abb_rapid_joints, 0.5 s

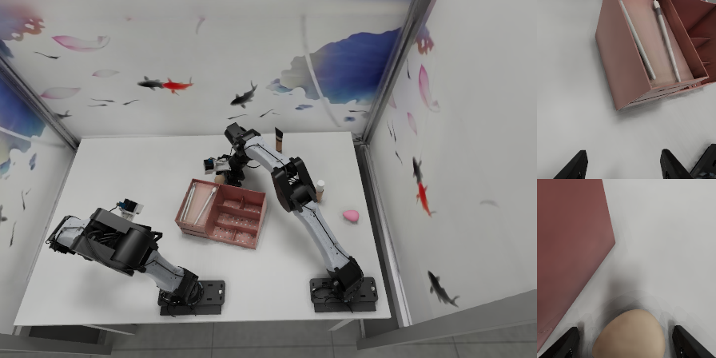R joints 34 152 133 -59 -38 -70, 394 165 23, -21 60 -77, 95 32 -1, 77. L joints 69 96 57 -85 40 105, 161 347 113, 46 -61 -64, -50 -78 38, 60. Camera -191 -20 990, 52 1 -85, -2 -100 -2
T_ROB_R: MoveAbsJ [34.1,152.1,133.1,-59.1,-37.9,-70.3], vmax, fine, tool0;
T_ROB_R: g_MoveTo 77.2;
T_ROB_L: MoveAbsJ [69.4,95.6,57.5,-84.6,40.4,104.5], vmax, fine, tool0;
T_ROB_L: g_MoveTo 59.9;

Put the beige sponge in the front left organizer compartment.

T_ROB_R: MoveAbsJ [34.5,152.9,132.3,-57.0,-37.7,-68.8], vmax, fine, tool0;
T_ROB_R: g_MoveTo 77.7;
T_ROB_L: g_MoveTo 60.1;
